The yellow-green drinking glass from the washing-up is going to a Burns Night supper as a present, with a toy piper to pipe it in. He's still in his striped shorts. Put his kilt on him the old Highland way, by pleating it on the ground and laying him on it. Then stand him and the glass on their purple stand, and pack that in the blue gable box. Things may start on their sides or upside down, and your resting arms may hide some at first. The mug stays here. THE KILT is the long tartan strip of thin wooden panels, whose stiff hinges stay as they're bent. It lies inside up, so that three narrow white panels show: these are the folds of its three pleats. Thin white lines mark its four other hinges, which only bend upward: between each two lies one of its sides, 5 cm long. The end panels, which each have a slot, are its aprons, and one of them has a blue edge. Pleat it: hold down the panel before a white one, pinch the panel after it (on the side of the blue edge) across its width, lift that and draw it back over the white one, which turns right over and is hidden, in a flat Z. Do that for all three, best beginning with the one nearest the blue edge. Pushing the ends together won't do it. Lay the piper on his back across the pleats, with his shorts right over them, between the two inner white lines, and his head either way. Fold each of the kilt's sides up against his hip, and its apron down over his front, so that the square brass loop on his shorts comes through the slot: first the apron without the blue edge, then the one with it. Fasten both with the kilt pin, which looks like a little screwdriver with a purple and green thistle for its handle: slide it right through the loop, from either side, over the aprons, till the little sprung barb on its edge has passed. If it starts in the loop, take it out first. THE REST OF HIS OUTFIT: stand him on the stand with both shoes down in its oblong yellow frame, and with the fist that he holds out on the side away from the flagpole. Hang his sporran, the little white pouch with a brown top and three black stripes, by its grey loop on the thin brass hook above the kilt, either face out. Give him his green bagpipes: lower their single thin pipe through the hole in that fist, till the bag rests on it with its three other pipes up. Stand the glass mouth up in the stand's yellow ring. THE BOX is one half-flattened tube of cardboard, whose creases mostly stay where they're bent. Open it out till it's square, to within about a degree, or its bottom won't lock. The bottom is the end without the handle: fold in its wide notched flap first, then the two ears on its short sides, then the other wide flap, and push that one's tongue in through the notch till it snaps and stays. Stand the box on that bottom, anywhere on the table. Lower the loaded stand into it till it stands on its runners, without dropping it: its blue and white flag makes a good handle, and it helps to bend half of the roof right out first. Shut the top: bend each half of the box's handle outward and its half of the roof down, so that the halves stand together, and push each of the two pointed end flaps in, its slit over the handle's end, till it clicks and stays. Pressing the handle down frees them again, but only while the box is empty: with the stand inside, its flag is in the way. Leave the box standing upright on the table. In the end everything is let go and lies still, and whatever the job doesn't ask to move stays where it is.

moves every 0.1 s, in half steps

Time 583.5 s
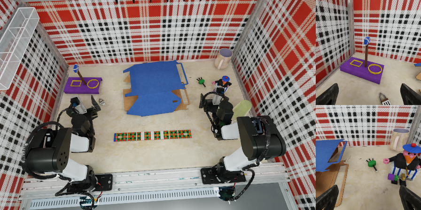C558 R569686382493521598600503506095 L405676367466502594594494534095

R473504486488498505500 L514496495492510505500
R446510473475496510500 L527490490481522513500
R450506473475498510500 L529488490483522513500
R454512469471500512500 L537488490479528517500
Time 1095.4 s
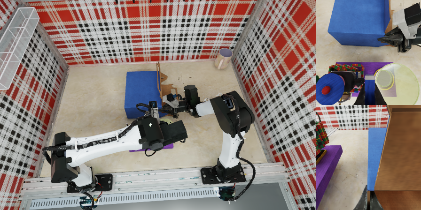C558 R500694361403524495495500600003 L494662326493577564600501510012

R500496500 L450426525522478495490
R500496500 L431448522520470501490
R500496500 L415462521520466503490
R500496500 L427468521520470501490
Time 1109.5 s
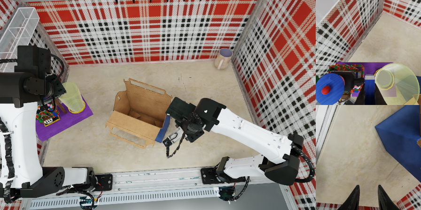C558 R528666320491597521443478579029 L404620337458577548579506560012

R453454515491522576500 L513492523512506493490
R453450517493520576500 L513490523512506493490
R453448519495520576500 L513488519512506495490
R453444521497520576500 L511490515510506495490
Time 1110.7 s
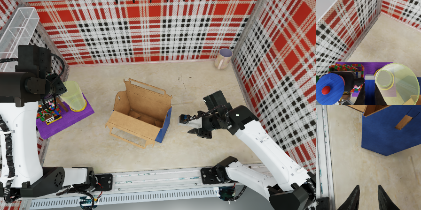C558 R533670324444581516513490599029 L405620339459577549580504560012

R464418534514518571500 L507490510508504497490
R466418532516518571500 L507490510508504497490
R470414534518518569500 L507490510508504497490
R472412534520516567500 L507490510508504497490
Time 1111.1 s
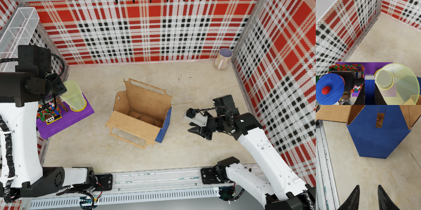C558 R534670326433572521531501595029 L405620339459577550580504560012

R474410534520516565500 L507492510508504497490
R472410530525506556500 L507492508506504496490
R470410526531498544500 L504494504504504498490
R469410522536490532500 L504496502
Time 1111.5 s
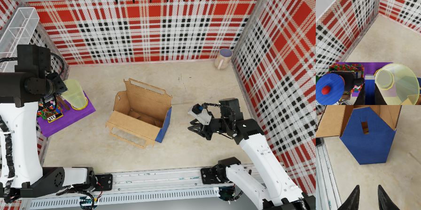C558 R534669327426562526542512590029 L405620340461576552581502559012

R473420520537486524500 L502496502
R477432519537484520500 L502496502
R477432519537484518500 L502496502
R477430519539484518500 L504496502
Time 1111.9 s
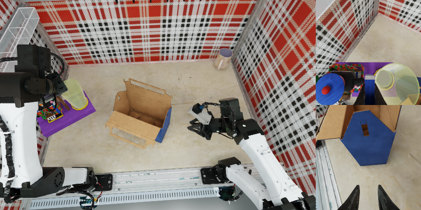C558 R534669328426562526542513590029 L406620340461576552581502558012

R477430519539484518500 L502494502
R477428519539486518500 L502496502
R477428519539486518500 L502496502
R477428519539486518500 L502496502
R479428519539486520500 L502494502
R479428519539486520500 L502496502
R479428519539486518500 L502494502
R479428519539486518500 L502494502
R479428519539486518500 L502494502
R479428519539486518500 L502494502
R479428519539486518500 L502494502
R479428519539486518500 L502494502
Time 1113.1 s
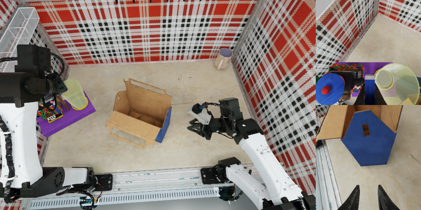C558 R533669328425561526540512591029 L406620340461576552581502558012

R479432519537488518500 L502494502
R483440519531490516500 L502494502
R487450517525492512500 L502496502
R489460515519494509500 L502494502
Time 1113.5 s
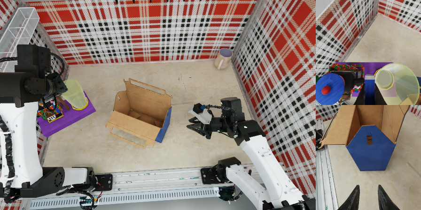C558 R532665328421555527537507593029 L406620340461576552581502558012

R489462515520496507500 L502494500
R491464515518496507500 L502496500
R491464515518496507500 L502494500
R491464515518498507500 L500494500
R491464515518498507500 L500494500
R491464515518498507500 L500496500
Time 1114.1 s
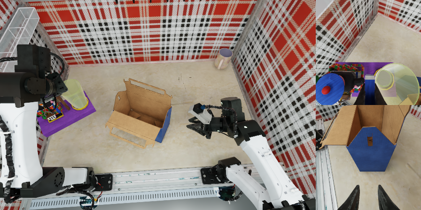C558 R532665328421555527536506593029 L406620340461576552581502558012

R491466515516498507500 L502496500
R491466515516498507500 L500496500
R491466515516498507500 L500496500
R491466513516498507500 L500494500
R491466513518498507500 L502496500
R491466513516498507500 L502496500
R491466515516498507500 L500496500
R493468516516498507500 L500496500
R493466514516498507500 L500496500
R491466513516498507500 L516496499504512500490
R491466513516498507500 L530496498504522500490
R491466513516498507500 L538496496504530500490
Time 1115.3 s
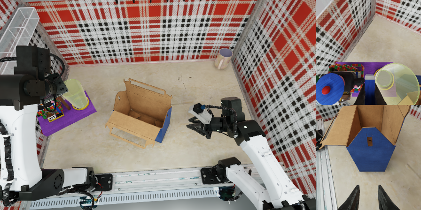C558 R532665328421555527536506593029 L407619339464575555584501554012

R491466513516498507500 L544498497502532498490
R491466513516498507500 L542502499500532498490
R493466514516498507500 L544504503500532498490
R493470514514498507500 L546504503500534498490
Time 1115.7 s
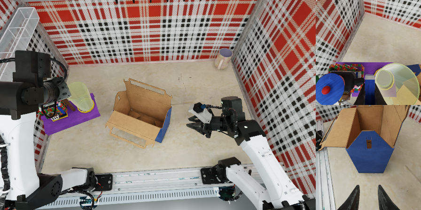C558 R532663329420553529536504593029 L413619337473576560591501541012

R493478510510498505500 L546502503500534498490
R496484506508498502500 L546498503502534498490
R496486506506498502500 L546498503502534498490
R498486506506500502500 L548500503502534498490
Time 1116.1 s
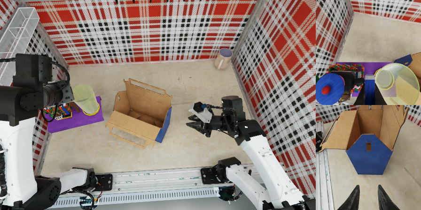C558 R531662329420552529536502593029 L419619336482576563597501526012

R498486504506500502500 L550500503502534498490
R498486504506500502500 L550500505502534496490
R498488506 L550498505502534496490
R498488506 L550498503502534496490
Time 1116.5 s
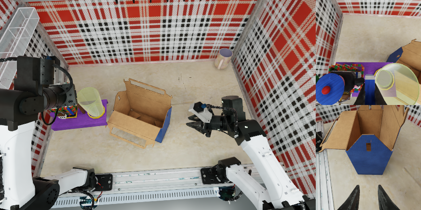C558 R531662329420552529536502593029 L425619335492576564599501511012

R498488506 L552498503502536496490
R498488506506500502500 L550504495498536496490
R498488506506500502500 L549510487494536496490
R498488504 L549510485494536496490
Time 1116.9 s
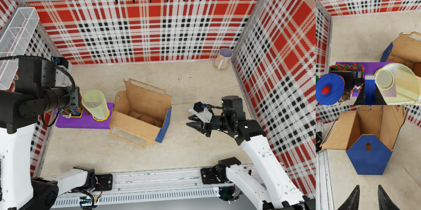C558 R531662330420552529536502593029 L430619334501577564600501496012

R498488504 L551510485494536496490
R498490504 L555500483498534496490
R498490506 L561492484500534494490
R498490506 L569498486498524496490
